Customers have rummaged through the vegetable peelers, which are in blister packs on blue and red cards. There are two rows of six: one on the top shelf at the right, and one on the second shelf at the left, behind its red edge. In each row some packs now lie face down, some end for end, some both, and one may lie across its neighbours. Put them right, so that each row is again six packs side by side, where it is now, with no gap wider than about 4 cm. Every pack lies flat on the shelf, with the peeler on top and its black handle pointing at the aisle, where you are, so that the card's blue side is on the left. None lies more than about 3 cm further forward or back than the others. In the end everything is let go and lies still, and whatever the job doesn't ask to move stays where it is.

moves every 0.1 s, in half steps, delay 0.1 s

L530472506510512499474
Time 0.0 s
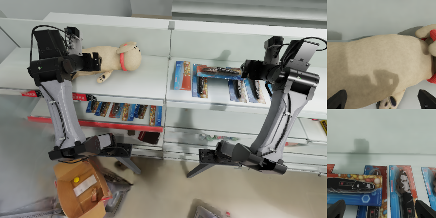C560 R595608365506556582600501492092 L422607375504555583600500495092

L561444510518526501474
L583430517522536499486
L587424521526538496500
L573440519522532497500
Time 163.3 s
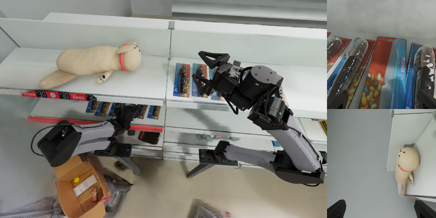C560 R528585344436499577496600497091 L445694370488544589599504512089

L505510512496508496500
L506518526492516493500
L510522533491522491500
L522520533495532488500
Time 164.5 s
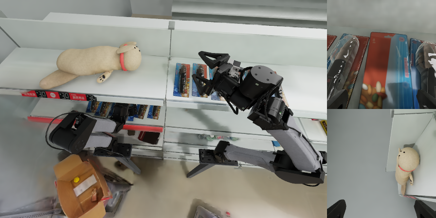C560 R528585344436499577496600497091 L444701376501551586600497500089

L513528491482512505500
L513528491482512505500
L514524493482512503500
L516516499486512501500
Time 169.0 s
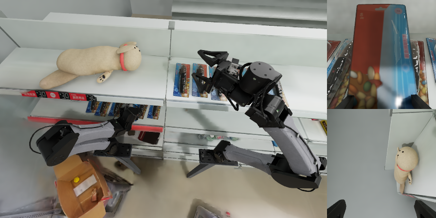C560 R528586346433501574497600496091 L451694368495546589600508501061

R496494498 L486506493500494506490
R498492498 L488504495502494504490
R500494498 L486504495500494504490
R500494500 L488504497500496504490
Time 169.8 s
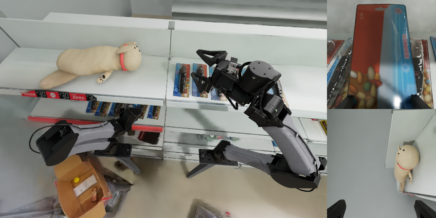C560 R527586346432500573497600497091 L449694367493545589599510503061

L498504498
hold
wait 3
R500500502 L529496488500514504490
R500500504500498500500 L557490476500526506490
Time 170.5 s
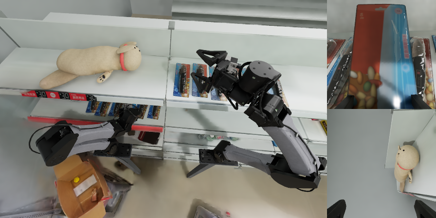C560 R528586347432500573497600497091 L449695367492546589599511503061

R498500504 L558488474500528506490
R496500506500494500500 L561488476498528506490
R494500504500492500500 L567486478496532504490
R496500504500494500500 L563484482496528502490
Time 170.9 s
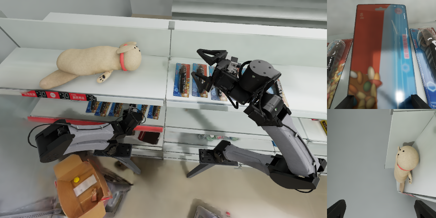C560 R528586348432500573497600497091 L458695362506547588598514486061

R494498500500492500500 L573482479494532500490
R494498500502492500500 L584486473490538499490
R496498502502494500500 L577488477490534499490
R496496502502494500500 L580492469486538499490
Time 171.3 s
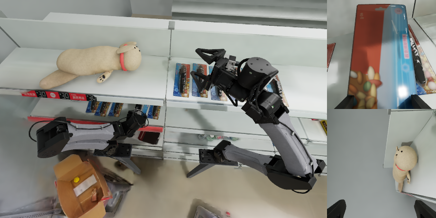C560 R527587350430502572498600496091 L468694357521549585594513469061

R496498502502492500500 L584494463484542499490
R496498502500494500500 L576494465486538499490
R496498502500494500500 L578494459486540499490
R494498502502492500500 L583492451484544499490
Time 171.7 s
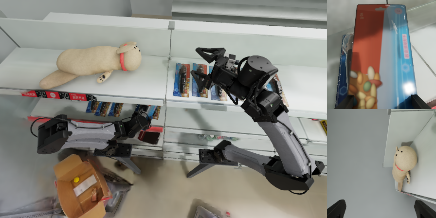C560 R528587351429502571499600496091 L476694353532553578589511456061

R498496504502494500500 L573490455486538499490
R498496504502494500500 L577486449486540497490
R496498502502492500500 L579486443484542499490
R496496502502494502500 L571486447486538499490
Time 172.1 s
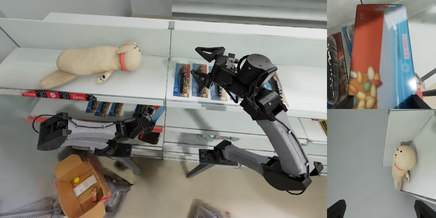C560 R528588352428503569499600495091 L484694346545558568580508441061

R498496502502494502500 L573476443486540497490
R496498504502494500500 L572472437486542495490
R498500506 L568470440488540495490
R496502506500494500500 L570460435488542493490
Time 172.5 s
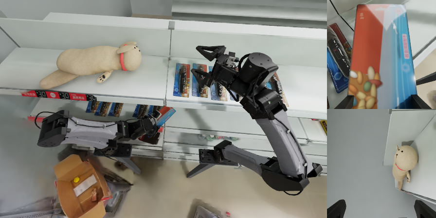C560 R528587353427502568499600496091 L493692338556561556569503428061

R498500506500494500500 L570454433490542493490
R500500506500494500500 L570448433490542493490
R498500506500494500500 L568440432491542491490
R498498504502492500500 L564436432491542491490
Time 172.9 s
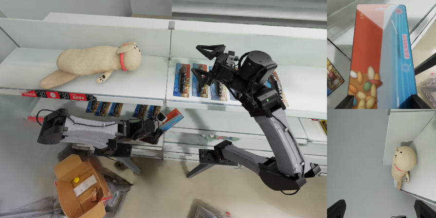C560 R529588355426503567499600495091 L502685329568561542554497416061

R498498504502492500500 L560434428493542488490
R500498504502494500500 L556426428493542488490
R498498504502494500500 L554418428495544486490
R500498504502494500500 L552410429497544484490
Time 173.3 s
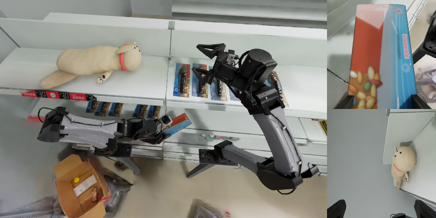C560 R529588356425503566500600495091 L507679321575559530541494409061

L541426443497534486490
R500498504 L535420450499532484490
R500500504502494500500 L533410454501532484490
R502500508500494500500 L537390452503536480490
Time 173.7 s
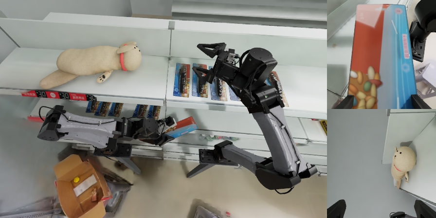C560 R530588357424503565500600496091 L512671315580557520530492405061

R500500506 L531402456503530480490
R498502504500494500500 L526400470507526480490
R500500502502494500500 L521398481509524479490
R502498504502494500500 L523382491512522475490
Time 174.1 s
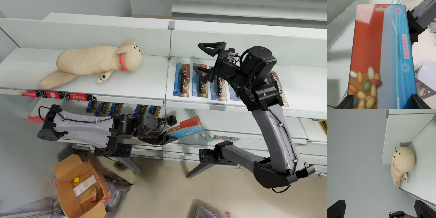C560 R531589359423503564500600495091 L515659311585551513519494402061

R500500504 L521396491509520477490
R500502506 L514396505513516477490
R502502504502494498500 L511396515519514479490
R504500506 L509382521523514477490
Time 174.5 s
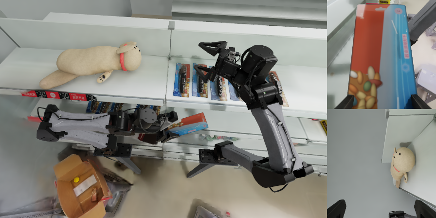C560 R532589360423503563500600495091 L517649312589545512515497401061

L509394513519514477490
R502500504500494500500 L505394516523514479490
R504500504500494500500 L501396522529512480490
R506500506502494500500 L502388528533510480490
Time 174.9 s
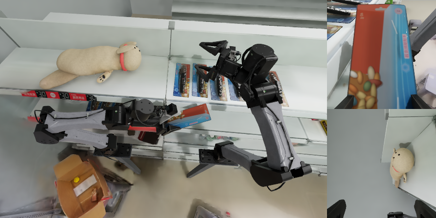C560 R533590362422504563501600495091 L518637318591538516514508401061

R504500504502492500500 L498386536541510479490
R506500502502492500500 L497390542547510483490
R504500502500492500500 L496414530539510488490
R502502498500490500500 L496418532544510491490
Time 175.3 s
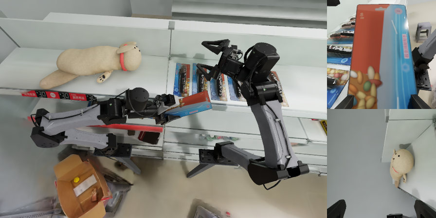C560 R535590363421503562501600496091 L517626325593530522516523404061

R502502496500490500500 L496422534548510493490
R503500490502488500500 L493418547554508497490
R503498486502488500500 L493418549558506498490
R503498482500486500500 L495422544560508500490
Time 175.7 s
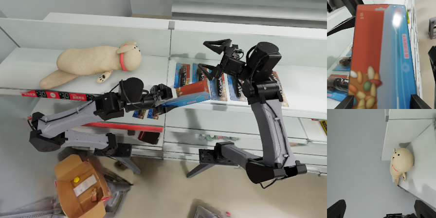C560 R537590363419503559501600496091 L514618334592524530518542411061

R501498480500484502500 L495428540560508504490
R501498478500484502500 L492428539561508506490
R500496474500484502500 L492426537561508506490
R500496472500484502500 L490426535561508506490
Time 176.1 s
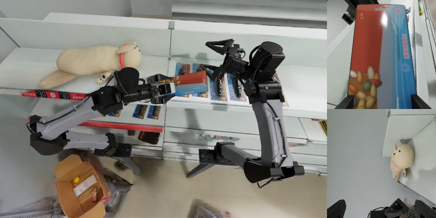C560 R538589361416502555500600497091 L511611342591519538517565426061

R500496470500484502500 L490428533561508508490
R500494468500482502500 L490428531561506510490
R498492464500482502500 L490428529561506510490
R498492462500482502500 L488430529561506510490
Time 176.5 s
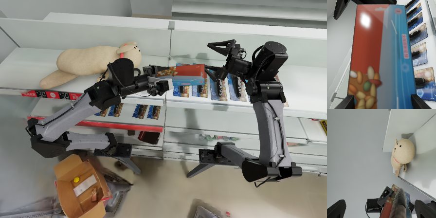C560 R539589359413501550500600498091 L508603349588514544514583446061

R495490458502482502500 L488430529561506512490
R496490464502486502500 L495442516547508507490
R492490462502484502500 L497442510543508507490
R490492465500484502500 L497444508540508505490
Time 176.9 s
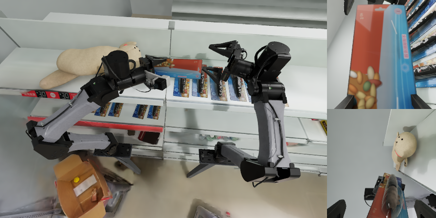C560 R539588355410500543499600500091 L504598355587510549507595468061

R490494467498484500500 L495442512540506505490
R492494472498488500500 L499450508532508502490
R490496473496488500500 L502452504528508502490
R488502475494488500500 L502454502526508500490
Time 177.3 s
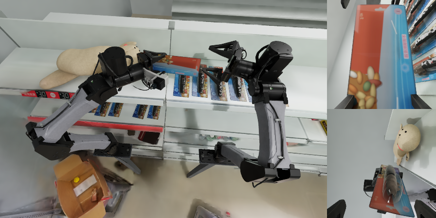C560 R538586352407499538499600502091 L503595357586508551503598480061

R486504475492488501500 L500450504526508500490
R484504473492488501500 L498452504526506500490
R484504473492486501500 L500452504526506500490
R482504471492486501500 L500454504526506500490
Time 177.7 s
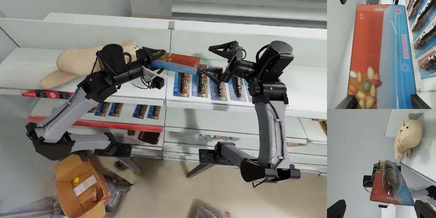C560 R537586350406499534499600502091 L502592359585506552500599489061

R486504475492488501500 L502458502522508499490
R489504481492492501500 L504460500518508497490
R491506485492494501500 L508462496514510495490
R493506486492496501500 L508462494512510493490
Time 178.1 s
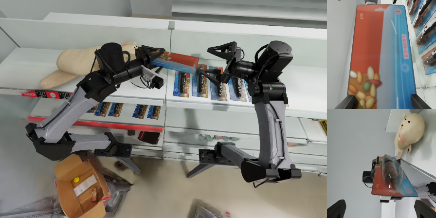C560 R536586349405498531499600502091 L501592360584506553497600494061

R493506486492496501500 L508462494510508493490
R493506486492496501500 L506462496510508493490
R495506488492496501500 L506466496510508493490
R497504490492498501500 L504478496508506496490
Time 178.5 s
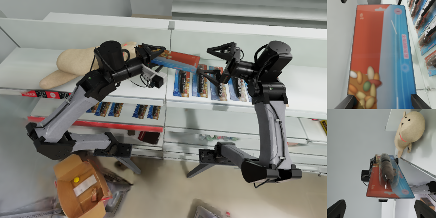C560 R535586348404499529499600502091 L501589360585504552497600496061

R500504494494500500500 L504486498506504496490
L502488498
L500492500
L500496502
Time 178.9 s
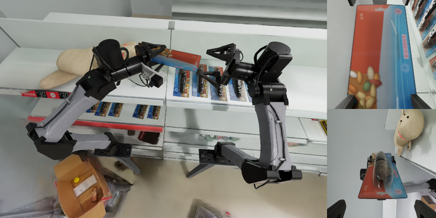C560 R535587347404499529499600500091 L502587359587501549499600499061

hold
hold
hold
hold
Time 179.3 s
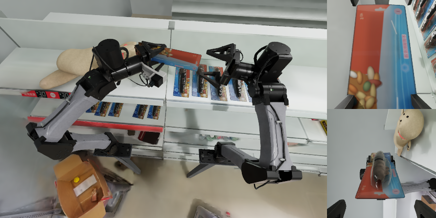C560 R535587347404499529499600499091 L502587359587500549500600499061

R486498501 L506502494
R472500498500498500500 L511502487498498500490
R464500498 L517502481
R470498506 L517502481
R481498513502510500500 L511502487498494500490
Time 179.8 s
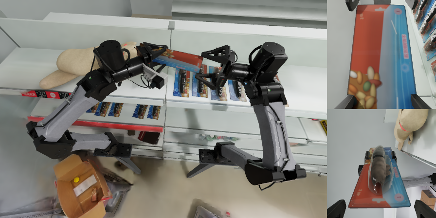C560 R530587344403500522499600498091 L504587357588500548500600500061

R487498517504512500500 L508500494498492500490
R489498517504512500500 L506502494496492500490
R487498513504510500500 L506502494496492500490
R487498513504510500500 L505502492496494500490
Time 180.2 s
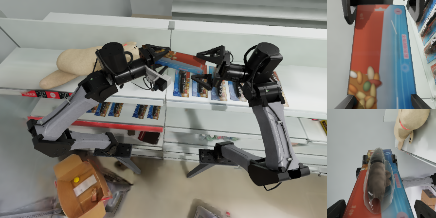C560 R526587343403500522499600497091 L506586354587500549500600500061

R491496513504510500500 L504504494496494500490
R495496514504510502500 L502504496496494500490
R499496514504510502500 L502506498496494500490
R501496514504508502500 L500506500
